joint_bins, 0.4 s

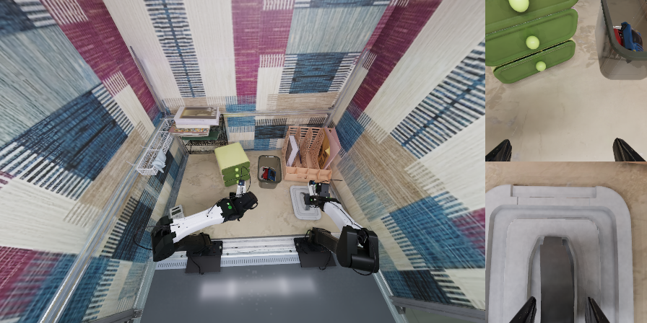R joints -12 64 28 -24 -3 -5, 254 -351 52, 49 -5 -87, -10 -100 1, 38. L joints -63 71 52 -34 -39 -41, 237 81 185, 76 -12 -64, -15 -99 2, 82. Camera -118 75 925, 63 0 -78, -3 -100 -2

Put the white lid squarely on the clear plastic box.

129 128 128 129 129 128 45 128 128 128 128 127 127 232
